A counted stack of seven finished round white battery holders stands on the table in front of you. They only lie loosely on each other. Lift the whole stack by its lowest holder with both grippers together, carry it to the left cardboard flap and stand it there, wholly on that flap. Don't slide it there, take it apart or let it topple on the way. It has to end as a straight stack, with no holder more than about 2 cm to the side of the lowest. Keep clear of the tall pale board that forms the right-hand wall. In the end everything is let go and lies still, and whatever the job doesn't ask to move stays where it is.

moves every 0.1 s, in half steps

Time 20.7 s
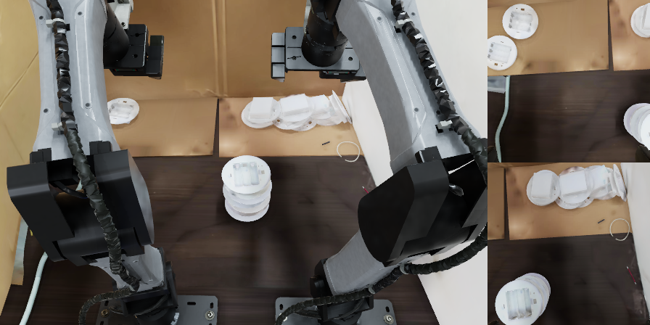C550 R530605383502589546600499497094 L457604384502588547600499498093

R498514499496512507471 L508512508498490491471
R498530501492524512471 L517526515495480480471
R494556500485544525484 L530548525491462466483
R489570501481560532500 L545564533486448453500
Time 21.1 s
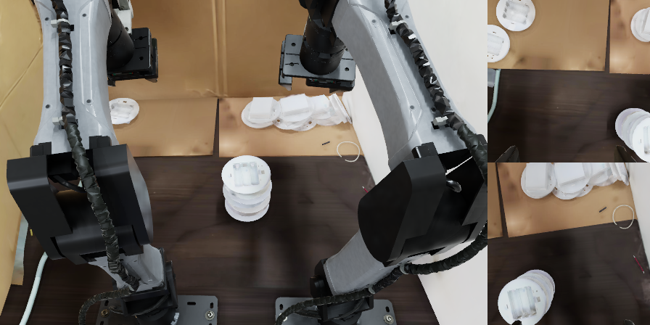C550 R529611382502592540599504486065 L459609386504590543599491509064

R485578502479572540500 L554572536484438446500
R482580503478580542500 L556572536482432443500
R482578499476586543500 L560570531480428445500
R478578496475588545500 L561570527478426444500
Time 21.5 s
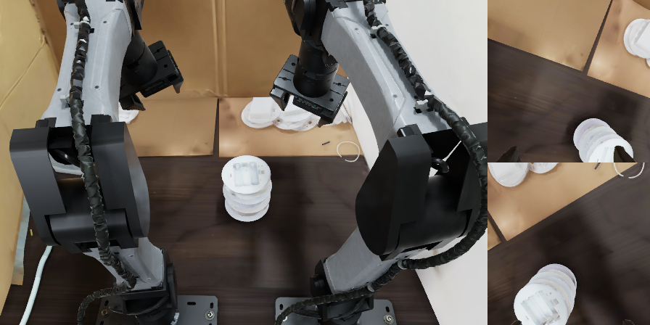C550 R527624380497597525585515450065 L467623389514592536587471541064

R475576491473590544500 L563572519475426447500
R475576487469592543500 L562572515471424448500
R471572484466594540500 L564572509468424452500
R470572479462594539500 L563572503465422453500
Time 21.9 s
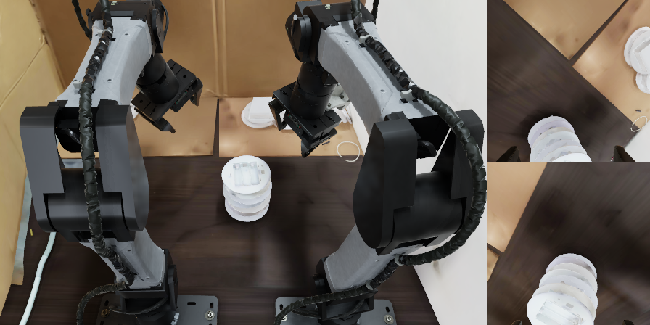C550 R524637376487598512553517417065 L476635391523593528559463572064

R471564476461590537500 L559570496464426457500
R471558476462586533500 L556564493465430461500
R477542479468572526500 L545550494469442469500
R478532483471560521500 L538538492473452476500
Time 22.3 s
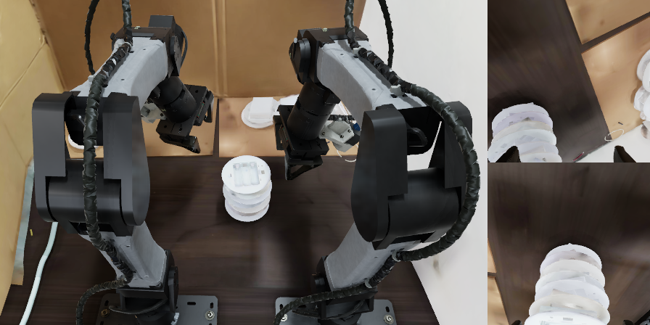C550 R521645372477597502519506402065 L483645389530593522531469590064

R486518490481540516500 L524522494482468483500
R491510495487524509500 L514512494489480489500
R497506497493514504500 L508506494491490493500
R499504496493508502500 L507504491493494496500
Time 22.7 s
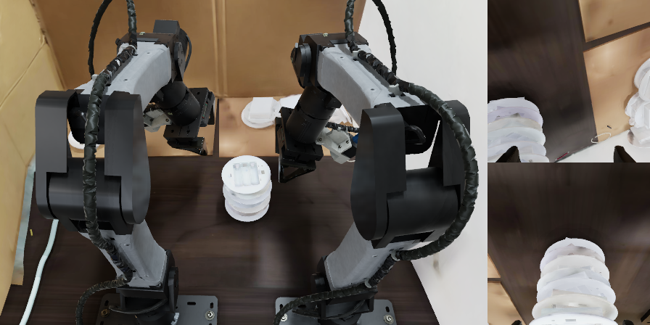C550 R520646372471596500503501400065 L485647390532592522518471594064

R501506496494506500500 L507504489493496496500
R502506494494504500500 L507504489493498496500
R502506494494504500500 L506506487492500498500
R502506494494502500500 L506506487492500498500
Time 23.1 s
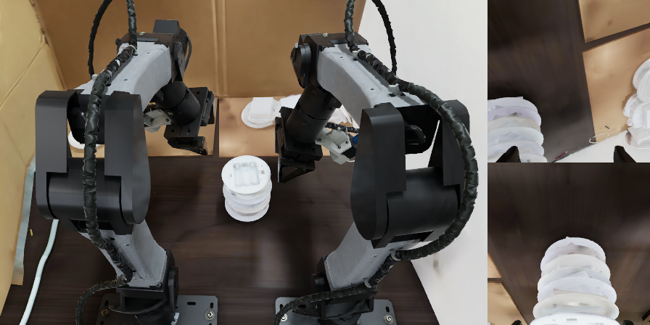C550 R519646372471596500503501400065 L485647390532592523516471594064

R502506494494502500500 L506506487492500498500
R504506495 L506506487492500498500
R504504495 L506506487492500498500
R504504495 L506506487492500498500
R502504494 L506506487492500498500
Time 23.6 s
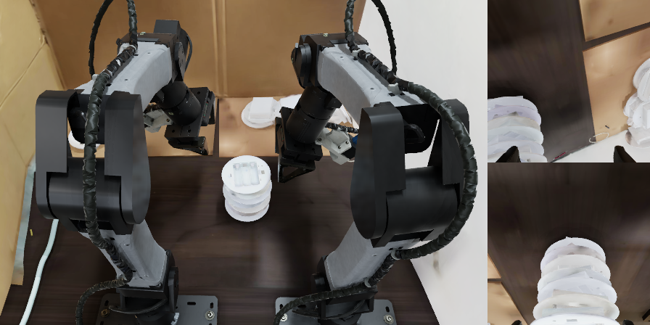C550 R519647372471596500502500400065 L486647390533592522516471594064

R502504494 L505504489494500498500
R502504494 L502504492
R502504494 L502502492
R502504494 L500502494
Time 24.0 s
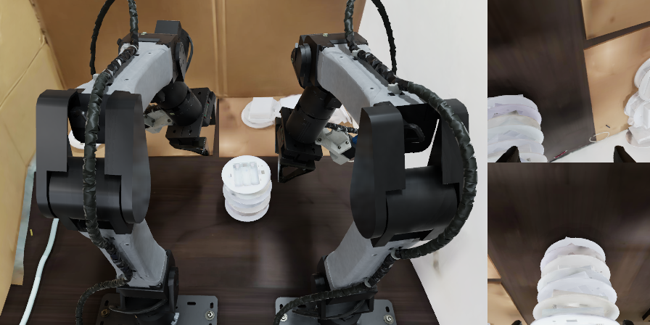C550 R519647372471596499502500400065 L486647390533592522516472595064

R502504494 L500502494
R501502496 L500502494
L500502494
R503500497 L500502494
R503500497 L500502494
L500502494
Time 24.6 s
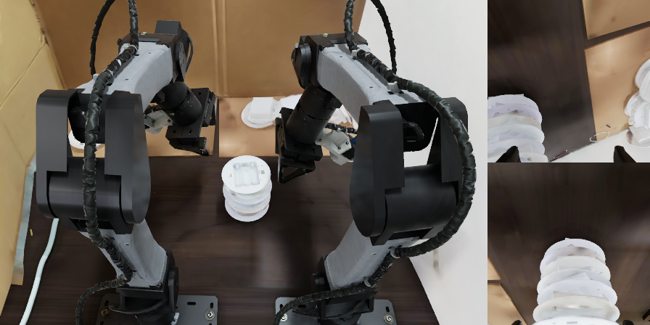C550 R519647372470596499502500400065 L486647390533592521516472595064

L499502496
R501500496
hold
hold
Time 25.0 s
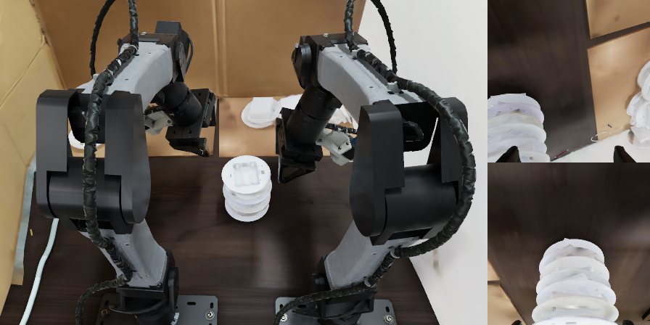C550 R520647372470596499502499400065 L486647389533592521516473595064

hold
hold
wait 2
R498516499501502504500 L501516482493498496500
R499532498502502509500 L504532464486494492500
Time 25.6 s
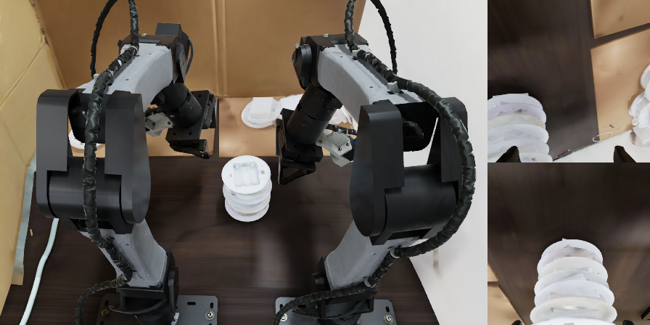C550 R520647371470595498502498400065 L486648388534592520516474595064

R497554497503502513500 L506550448478492488500
R496560501505502518500 L509554446479488486500
R492548508508500517500 L507538460485488487500
R489550516512498516500 L509540469489486487500
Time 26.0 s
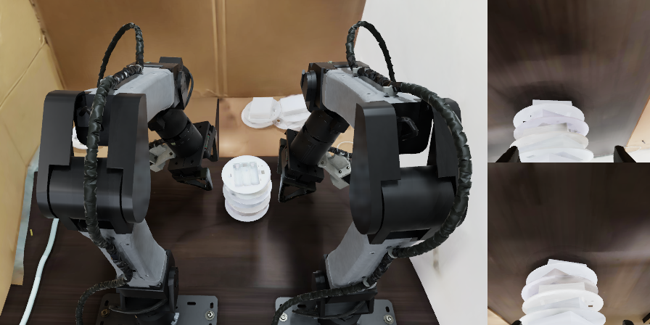C550 R520657368464593495498494400065 L487659377538593505512490599064

R487558517512496516500 L513544477491486487500
R490550514511496513500 L510536486495488488500
R491552516509498513500 L512538493495490488500
R490554520513498514500 L515546500495490488500
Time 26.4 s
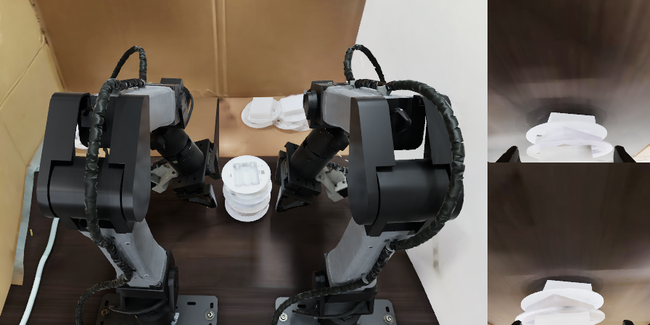C550 R519665368459591496498494400065 L489666372542591500507496600064

R489558516511498511500 L515554500494490490500
R490554514510496509500 L514550502494490492500
R491536518512496508500 L511530513502494494500
R492524521513496506500 L509518519504494495500
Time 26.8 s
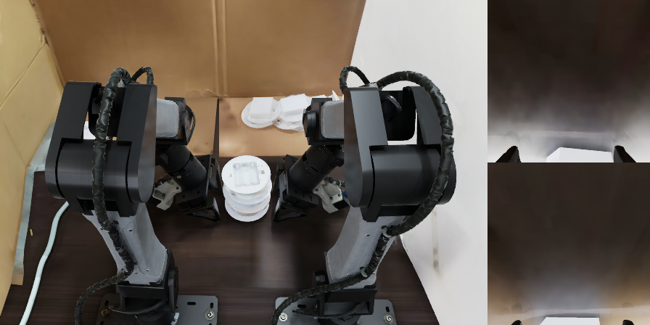C550 R519674369455589497497495400065 L490675370545589496503503600064

R487514515509498505490 L514508516505496497491
R483508510507498504490 L520504512505496497491
R478506506505498504491 L525502507502498499491
R476506504 L524504503500498500495
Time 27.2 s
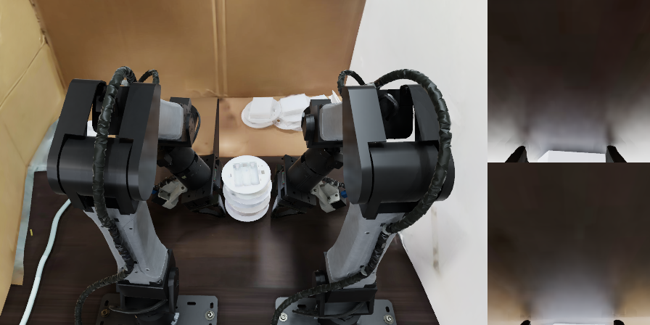C550 R517676370454589499497498400053 L493676371547588498503501600053

R473502501503496505493 L523500500501498496492
R471498500502496509495 L523496500500500494494
R469494498503494511492 L523494498499500489491
R462490494502492517494 L530490496499504487493
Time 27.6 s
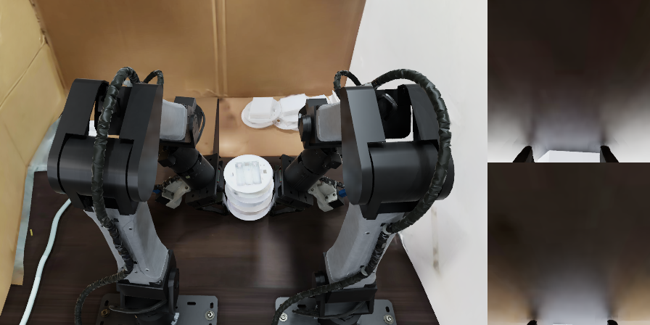C550 R517676371455589500497499400045 L494676372547589499502500600045

R458486493501490519500 L532486496500504485495
R455482492502490521500 L536484496499506481500
R454474494502490523500 L536474497501506482500
R455464496504490524500 L535464499503506480500
R455448496506490524500 L535448499504506478500
R455432498507490527500 L535430499504506478500
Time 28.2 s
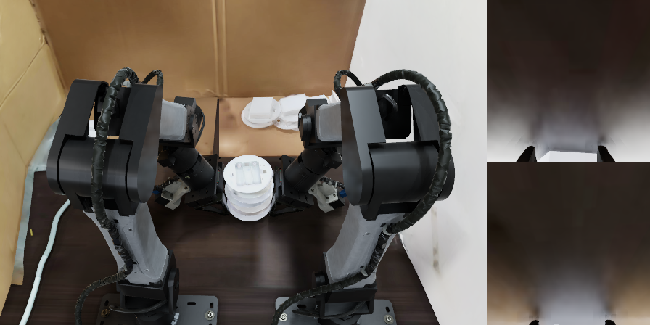C550 R517675370455589499497497400043 L494675371546589498502501600042

R454418502510490525500 L536414504506506477500
R455412506510490525500 L537406508506506477500
R454422502508490525500 L538414506506506477500
R455432498506490524500 L537424502504506478500
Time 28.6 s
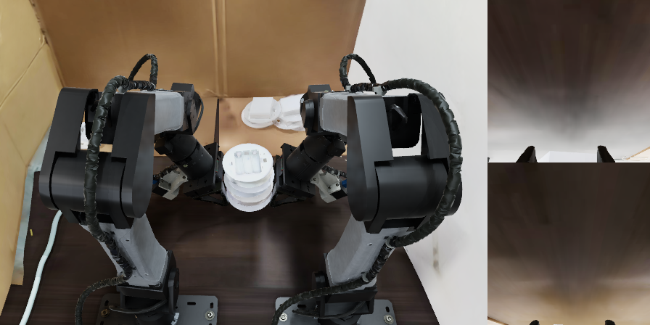C550 R517667371455589500497498400043 L494668371546589499502500600042

R455446496506490524500 L537440500504506478500
R455456498506490524500 L537450500504506478500
R456462500508490525500 L538456504506506477500
R455464504510490525500 L538458506506506477500
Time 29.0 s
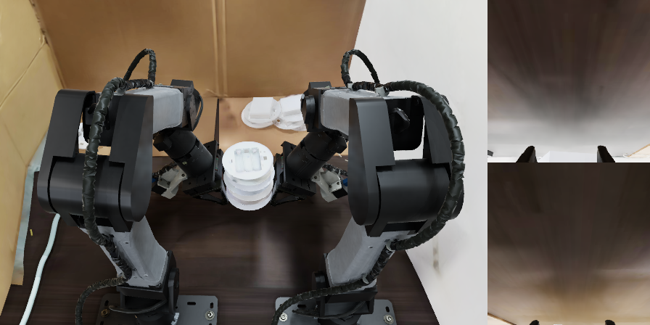C550 R517666370454589499497497400043 L494666370546589497502502600042

R455464506510490525500 L537458508508506477500
R457464507510490524500 L537458508508506477500
R457464507510490524500 L539458509508506477500
R456464509512490524500 L539458509508506477500
R447470521511490526500 L530464521506504477500
R435474532511488528500 L521470531504502476500
R418472550510486530500 L508468552505502474500
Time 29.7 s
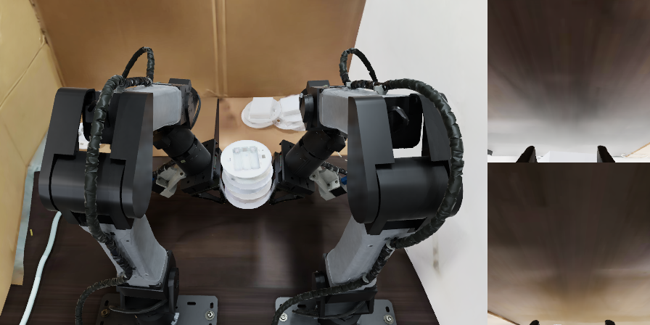C550 R515666371454589499498497400043 L492666372546589497501503600042

R403472565510486532500 L500470568506502472500
R395468573510486532500 L495466579510504472500
R390464574508488531500 L496464584512504472500
R393462564506488531500 L500462577512506472500
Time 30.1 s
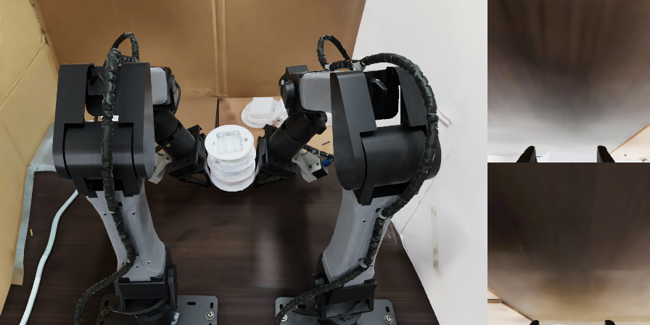C550 R508666383452588499500499400043 L485666383547588498498503600042

R390464561504488530500 L500464577509506474500
R387464558502488530500 L500464577509506474500
R388466554500486529500 L500466575507506473500
R384466551500486529500 L500468575507506475500
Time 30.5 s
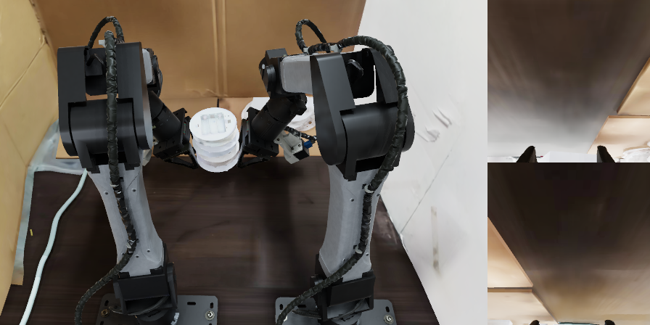C550 R500666395452588500501501400043 L477666394548588499498502600042

R383466549498486529500 L500468575507506475500
R385468541497486526500 L503468571507506475500
R381468540495484526500 L503470571505506474500
R379470539495484526500 L503472571504506476500
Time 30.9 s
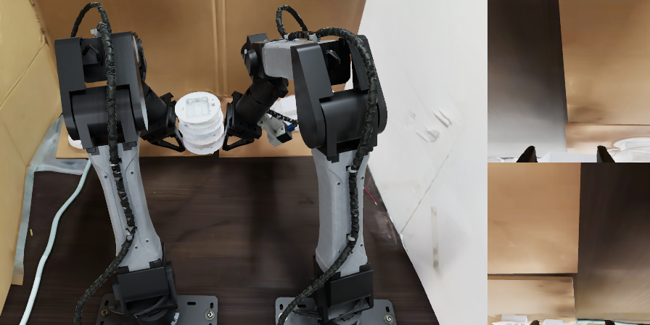C550 R492665407451587500501501400043 L469666406548588501497501600042

R384472528495484526500 L512474563504506476500
R386480522496484524500 L515480558503506476500
R385484518494484523500 L516486554502506478500
R389492513494482521500 L522494550502506478500
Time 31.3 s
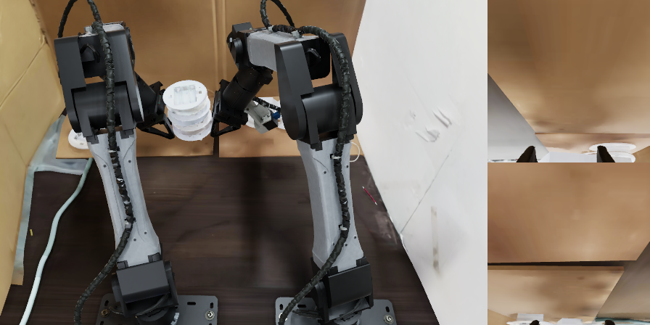C550 R485666417450587500501501400043 L462668416548587501497500600042

R393498504496482522500 L526502540501506480500
R404500488496482522500 L539506525501506480500
R409498483500482521500 L544508520505508481500
R415498479500482521500 L550508514505506481500
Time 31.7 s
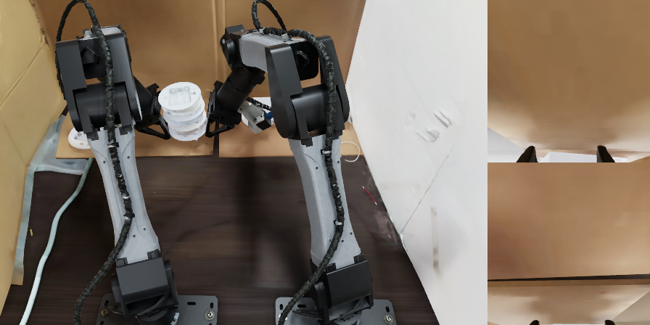C550 R482670419451587498501498400043 L460672419549587500498502600042

R415500479502482521500 L551508512505506481500
R418502475502482521500 L553510511505506483500
R418504473500482521500 L554510509505506483500
R419500471500482521500 L554506507503506482500
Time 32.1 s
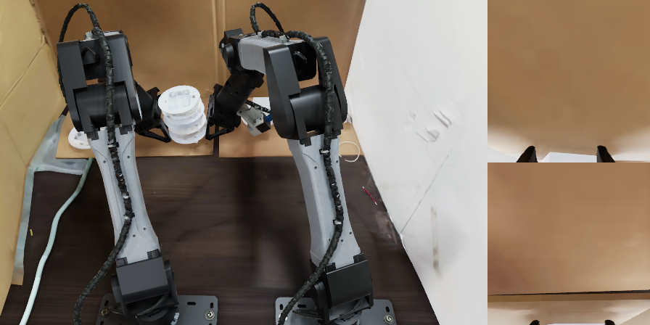C550 R482673420452587498501498400043 L459675419548588500498501600042

R418498473502482521500 L554502509503506482500
R418494473502482521500 L554498509503506482500
R418494473502482521500 L554500509503506482500
R441496482502486515500 L540500507501504488500
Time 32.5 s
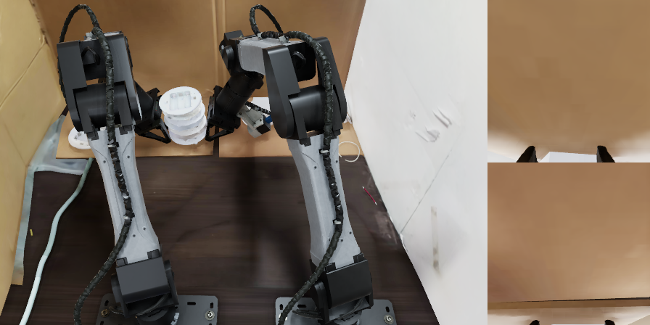C550 R482674420452588498500498400043 L459675419548588500498501600042

R466502488500492506500 L526500505500504494500
R487500494499496502500 L510494503501502498500
R509498498499500496500 L493488502499502502500
R518484497501500496518 L485476502499502502518
R525468499501498498518 L477462502499502502518
R525452501507496496525 L473452501501506504526
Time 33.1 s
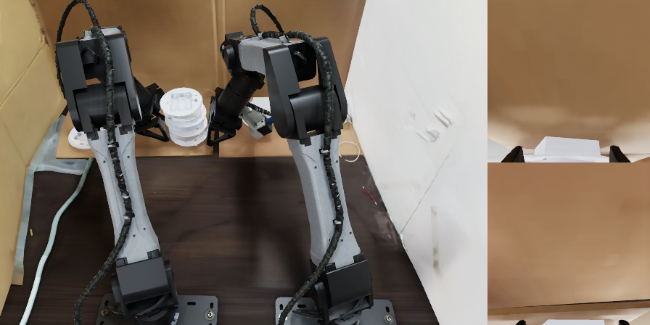C550 R483674418453588496500496400060 L459673420548588501499500600059

R528436506514494495516 L469448493502508507516
R531412507523490492527 L465440484508512510527
R534392505530486488519 L464428480510516515519
R540380505537484485510 L463408477519520520511
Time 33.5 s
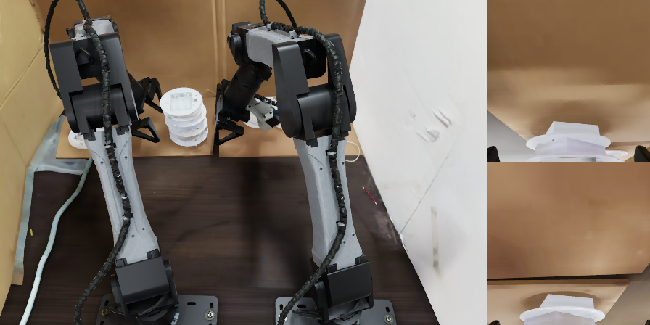C550 R488666417456590498503500400093 L455667419546589500503498600092

R547378503540482482500 L460382481529522524500
R552380498544480477500 L461370477534526528500
R555386495545480473500 L462372471535528530500
R555394490543480472500 L468384466533530530500
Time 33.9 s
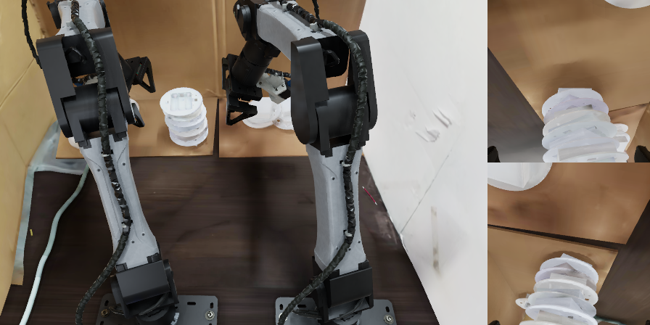C550 R495648417463592512512518402093 L450650417536593511515483597092

R556404486541480472500 L471396463533530530500
R551422487537482473500 L477416464526526528500
R544438489532484476500 L480432467522522525500
R530458496522488481500 L483456481514514518500
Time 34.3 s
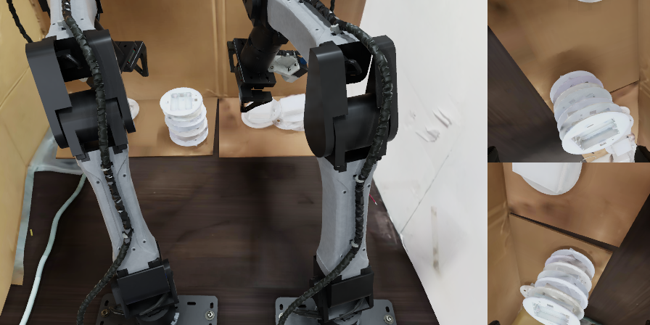C550 R500638415469592523521530407093 L448639413529594518528473592092

R520474501516492488500 L485474486509510513500
R513484504511496491500 L486482492506506508500
R511484507510498494500 L487484494506504508500
R509484507510498494500 L489482495506502508500
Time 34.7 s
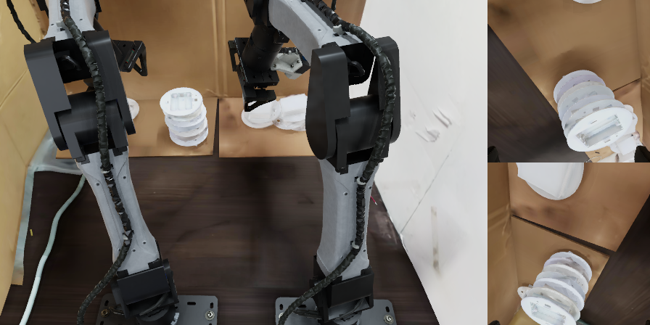C550 R502637414472593524524531408093 L448638412527594519532473591092

R509484507510498494500 L489482495504502507500
R507484506512498495500 L491482495505500505500
R507482506511498497500 L491482495507500506500
R506482508511498497500 L490480497507500506500
R506482508511498497500 L490480497507500506500
R504482507511498497500 L490478499507500506500
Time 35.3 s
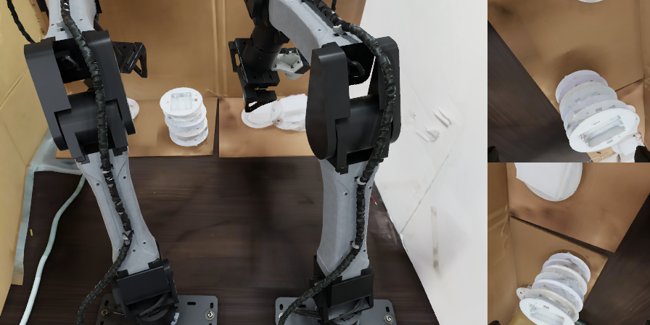C550 R502637414472593524525531408093 L448639412527595518532473591092

R506482508511498497500 L490478499507500506500
R506482508511498497500 L490478499507500506500
R506482508511498497500 L490478499507500506500
R504482507511498497500 L490478499507500506500
R506482508511498497500 L490478499507500506500
R504482507511500497500 L492478500507502506500
R504482507511500499500 L496482501507502506500
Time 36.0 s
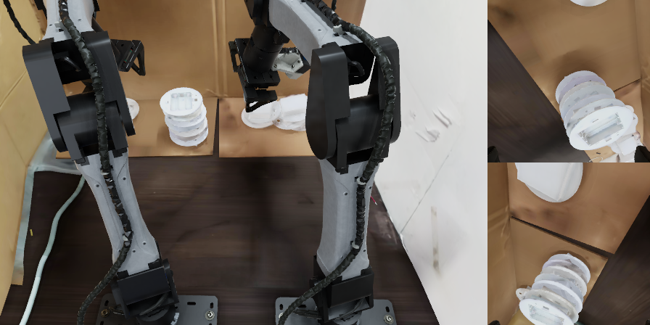C550 R502637414473593524525531408093 L447637411526595520532472591092

R504482507511500499500 L498490501
R502482507511500499500
R502480507511500499500
R502480507511500499500
R502480507511500499500
R502482509511500499500
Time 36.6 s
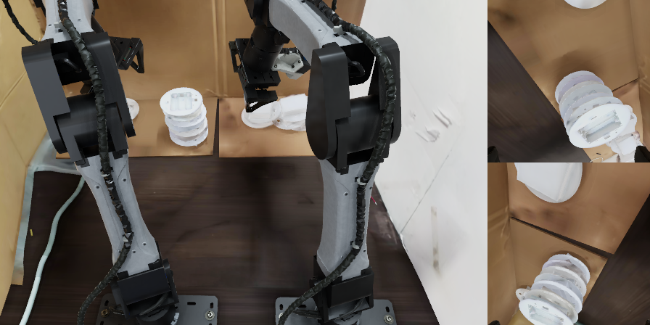C550 R502637414473593524525531408093 L447636411524595521533471590092

R502482509511500499500
R502484507509500498500
R500488506507498498500
R500490506506498500500
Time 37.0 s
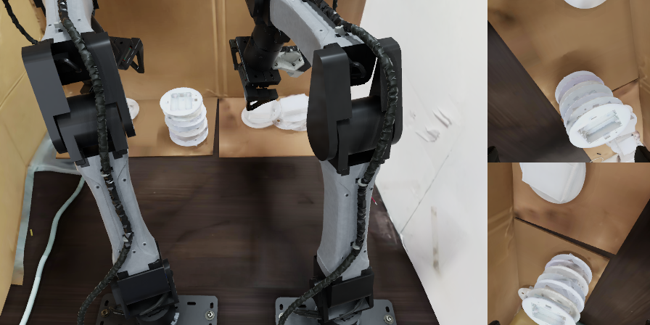C550 R503636414473593526525532409093 L447636411525595521533472590092

R500490506506498500500
R500490506506498500500
R500490506506500500500
R500490506
R500490506
R500490506
R500490506
R501490504
R499492502
hold
